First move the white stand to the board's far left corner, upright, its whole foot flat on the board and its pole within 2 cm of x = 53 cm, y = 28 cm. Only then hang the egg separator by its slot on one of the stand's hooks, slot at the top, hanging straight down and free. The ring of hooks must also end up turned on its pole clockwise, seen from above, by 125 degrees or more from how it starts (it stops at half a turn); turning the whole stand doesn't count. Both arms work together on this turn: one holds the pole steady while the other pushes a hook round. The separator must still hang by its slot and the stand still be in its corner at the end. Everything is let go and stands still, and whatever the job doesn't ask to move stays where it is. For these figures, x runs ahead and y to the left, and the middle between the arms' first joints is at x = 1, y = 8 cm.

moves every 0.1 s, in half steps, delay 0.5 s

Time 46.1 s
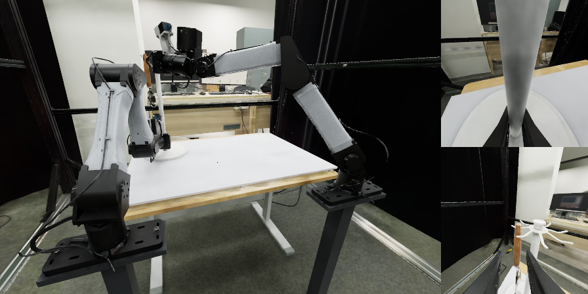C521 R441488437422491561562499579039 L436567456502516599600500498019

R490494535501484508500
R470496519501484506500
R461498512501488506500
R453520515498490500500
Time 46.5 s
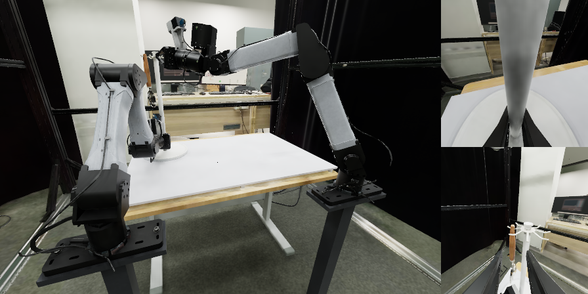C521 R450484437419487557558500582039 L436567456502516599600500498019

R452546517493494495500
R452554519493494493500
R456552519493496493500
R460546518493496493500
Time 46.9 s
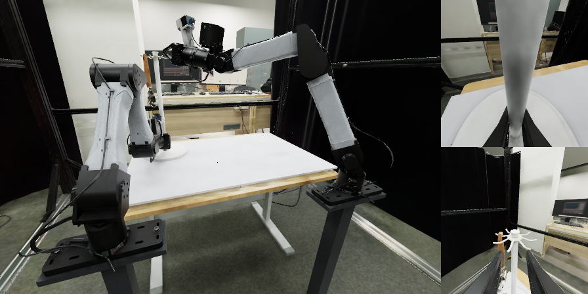C521 R453480444418483555555501583039 L436567456502516599600500498019

R462542518495496494500
R462542518495496494500
R466546518495498494500
R469550515493498493500
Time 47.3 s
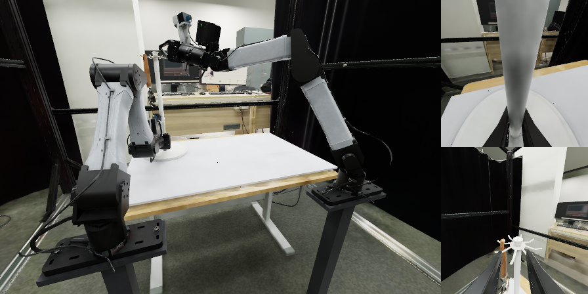C521 R450477445417479552553501585039 L436567456502516599600500498019

R475550513493498493500
R477546512495498494500
R477542512496498496500
R477542512496498496500
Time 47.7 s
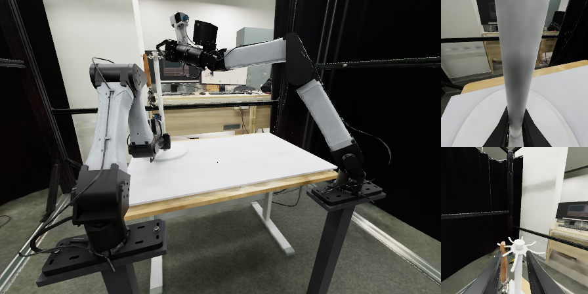C521 R447477446417479552552501585039 L436567456502516599600500498019

R481538512496498496500
R489524507
R496504502
R502490500
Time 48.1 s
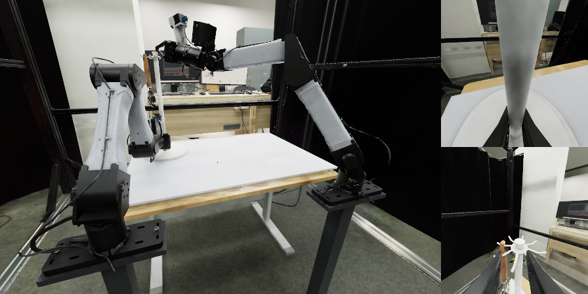C521 R446478446417481552552501585039 L436567456502516599600500498019

R504488500
R502494500
R502496500
R502496500
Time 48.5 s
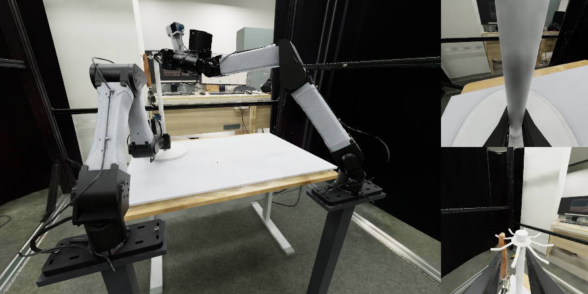C521 R443484448416484551552502585039 L436567456502516599600500498019

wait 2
R500498496
R497498492
R492498483500496500500
R487496473
R484496465500494500500
R479498458500492500500
R477498452500492500500
R479498454500492500500
R484498462500492500500
R484498465500494500500
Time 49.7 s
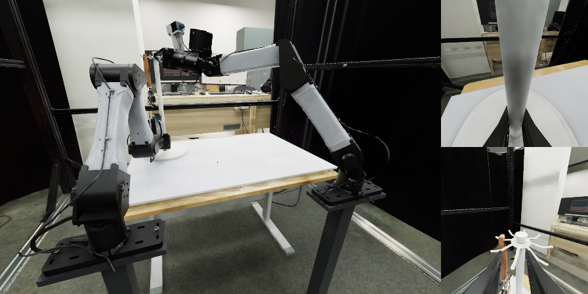C521 R443483448416483551551502586039 L436567456502516599600500498019

R486498465500494500500
R484498465500494500500
R486498467500494500500
R486498467
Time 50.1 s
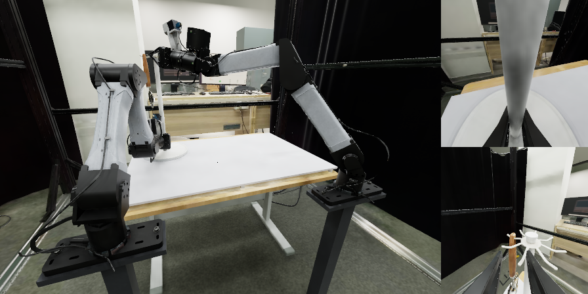C521 R441483443414483549549502587039 L436567456502516599600500498019

R489500471
R489500475
R492498479
R494498483
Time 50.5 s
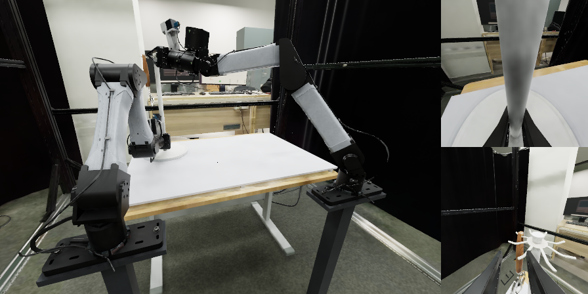C521 R440483441413483547548502588039 L436567456502516599600500498019

R494500485
R494500485
R495498487
R495500487
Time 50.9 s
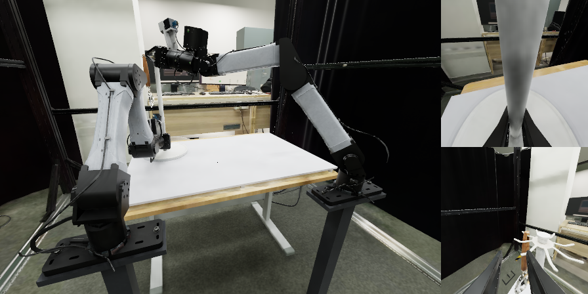C521 R439483438413483546546502589039 L436567456502516599600500498019

R497498492
hold
hold
R502500504
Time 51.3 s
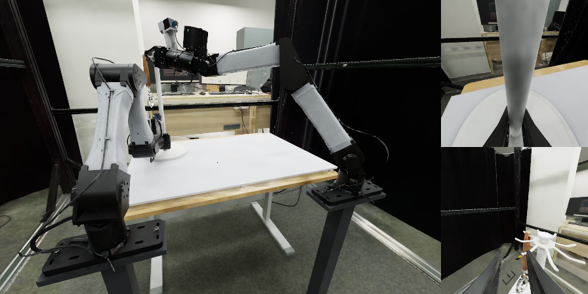C521 R438483438413483546546502589039 L436567456502516599600500498019

R502498504
R502498504
R502500504
R502500504
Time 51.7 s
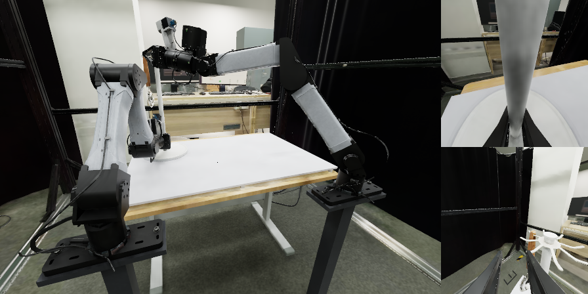C521 R437483436412483544545502589039 L436567456502516599600500498019

R502500504
R502498504
hold
R506500499 L500504500498500498514
R512500497 L500502500498500498505
R525500489 L502502500498500500530
R538496482 L501462506513502509523
R556476474 L497434510523502512525
R569448468505498512500 L497436506523502512511
R580438461506498515500 L497436490521502512506
R584442459506498515500 L499434474521502512500
R584452457505498513500 L499426454521502510500
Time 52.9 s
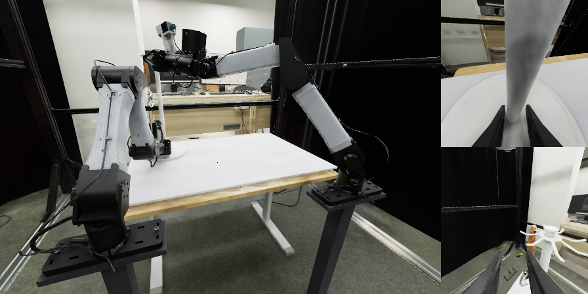C521 R438488435412488545545502589039 L436576454503527596600493499042

R580460457505498512500 L496418442523502510500
R562468463505498510500 L493404436525502509500
R545470471505498510500 L492388441529502511500
R528474477503498508500 L494384460532502513500
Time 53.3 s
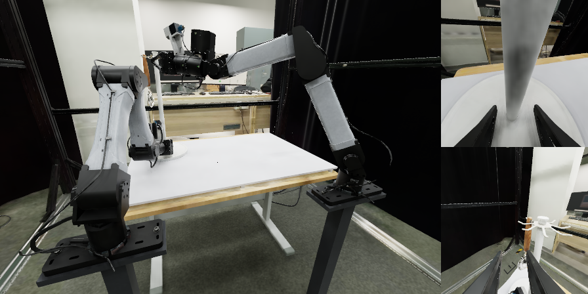C521 R447489432411489545545502589039 L437575453503527596600493498060

R518482482503498506500 L497386470532502513500
R512486485 L497400474530502513500
R513486487 L495410474525502511500
R513482487503500506500 L494414481525502511500
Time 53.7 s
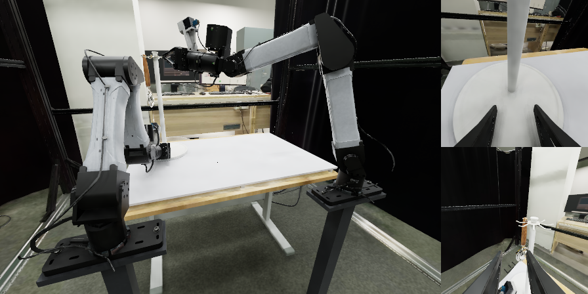C521 R458485427412487545545502589039 L437575440503531595600493499060

R513482487503500506500 L495418487525502511500
R513480487503500506500 L497426490523504512500
R511482489503498506500 L497434492521504512500
R507484493 L495436492519502512500
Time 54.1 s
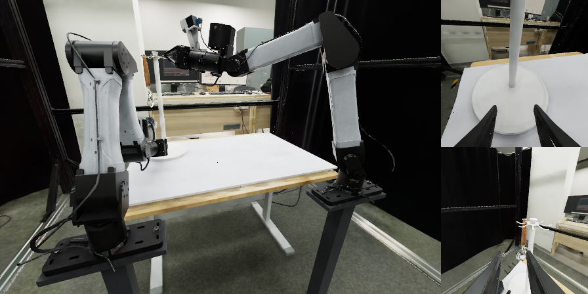C521 R459485427412486545545502589039 L437568432503528596600493499060

R504494498 L497436492519502512500
L497438492519502512500
R496508500 L495442494517502512500
R496506500 L496448498517502512500
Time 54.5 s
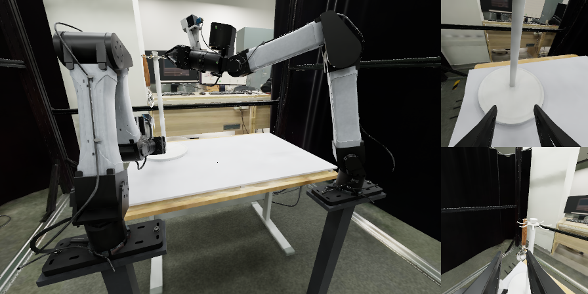C521 R460484425412485545545502589039 L436564428503526597600493499060

R496506500 L496450502517502512500
R498504500 L496452504517502512500
R498504500 L497452506517502512500
R498504500 L497450506517502512500
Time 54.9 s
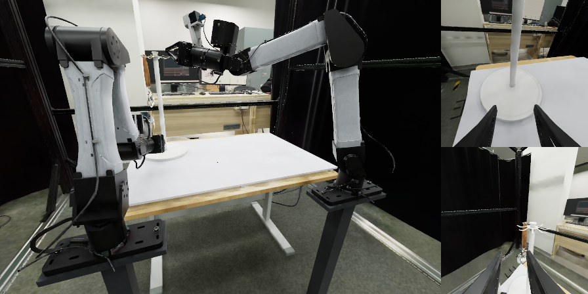C521 R461482425412482544545502589039 L436561426503525597600493499060

R498504502 L497454506517502510500
R498504500 L498464504515502508500
R498504502 L498478504511502505500
R498504502 L500488502506500501500
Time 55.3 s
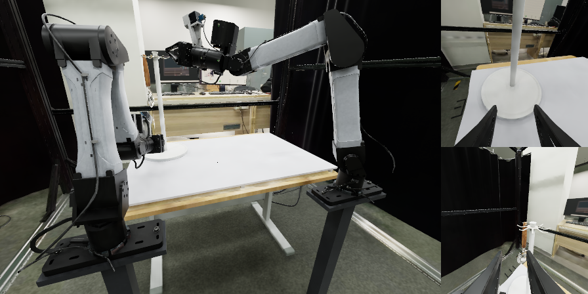C521 R461482425412482544545502589039 L436561426503525597600493499060

R498504500 L500496500
R498504500
R498504500
R498504500 L500506500
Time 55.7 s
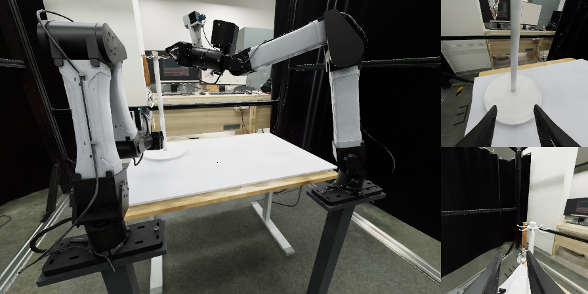C521 R461482425412482544545502589039 L436556426503519598600498497060

R498504500 L500504500
L500504500
L500506500
L500504500
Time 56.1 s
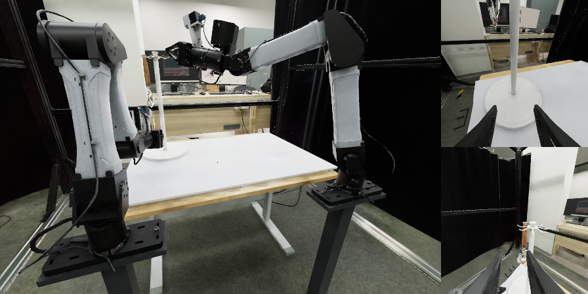C521 R461482425412482545545502589039 L436554426503517599600499497060

L500504500
L500504500
L500504500
L500504500
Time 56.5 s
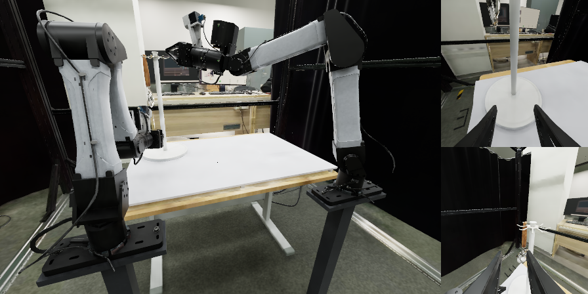C521 R461482425412483545545502589039 L436554426503517599600499497060

L500504500
L500504500
L500504500
L500504500
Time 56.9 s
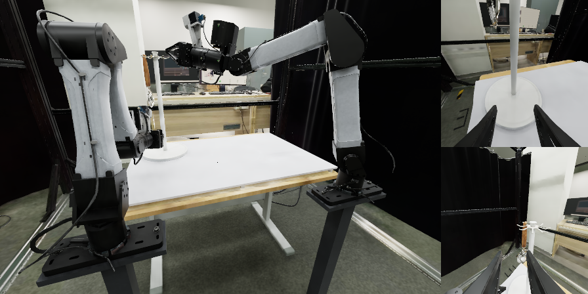C521 R461482425412483545545502589039 L436554426503517599600498497060

L500504500
hold
hold
hold
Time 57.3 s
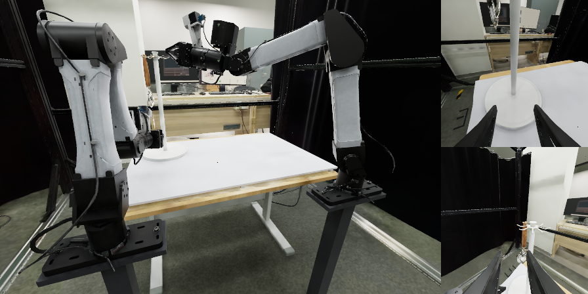C521 R461482425412483545545502589039 L436554426503517599600498497060

done
